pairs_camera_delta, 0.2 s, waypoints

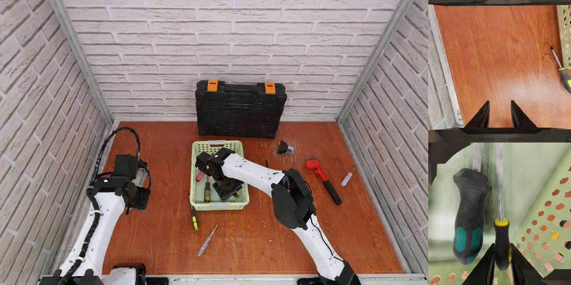R 75 190 950, 29 48 83, 81 -58 5, 23. L -259 192 819, -8 33 94, 98 21 1, 34. Camera 891, 0 -64 -77

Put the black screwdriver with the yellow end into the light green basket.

R: position x=-1 y=-3 z=-2 rotation rx=+0.6 ry=-0.3 rz=-0.3 grip=-23 | L: position x=+0 y=-1 z=-1 rotation rx=-0.1 ry=+0.1 rz=+0.1 grip=+1
